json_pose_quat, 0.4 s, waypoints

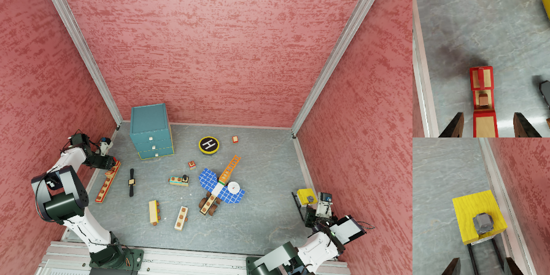R 208 -485 113, 78 -18 -60, -17 -98 8, 45. L 388 466 85, 40 -8 -91, -14 -99 3, 50. Camera -78 -48 896, 63 3 -77, 6 -100 1
{"right": {"position": [0.208, -0.485, 0.113], "rotation": [0.073, 0.892, -0.059, 0.441], "gripper": 0.045}, "left": {"position": [0.388, 0.466, 0.085], "rotation": [0.029, 0.976, -0.067, 0.207], "gripper": 0.050}}

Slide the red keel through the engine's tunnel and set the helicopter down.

{"right": {"position": [0.211, -0.489, 0.114], "rotation": [0.082, 0.862, -0.011, 0.500]}, "left": {"position": [0.392, 0.471, 0.071], "rotation": [0.010, 0.984, -0.032, 0.172], "gripper": 0.049}}
